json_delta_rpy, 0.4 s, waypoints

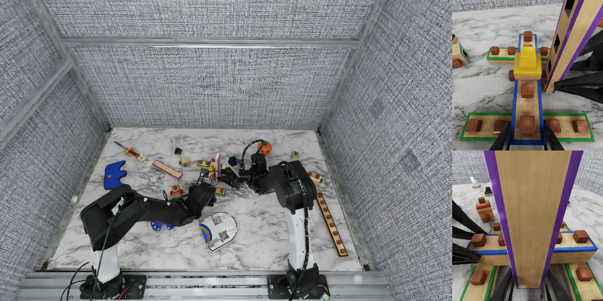R 417 -43 44, 21 95 -22, 98 -22 -2, 31. L 357 16 45, 83 -16 -54, -20 -98 -1, 31. Camera -128 -60 869, 64 -1 -77, 0 -100 1

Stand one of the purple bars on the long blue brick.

{"right": {"position": {"x": -5.7, "y": -1.3, "z": 6.8}, "rotation": {"roll": -4.5, "pitch": 0.4, "yaw": -6.5}, "grip": 0.00}, "left": {"position": {"x": -1.0, "y": 0.0, "z": 0.0}, "rotation": {"roll": 0.3, "pitch": -0.2, "yaw": 0.1}, "grip": 0.00}}
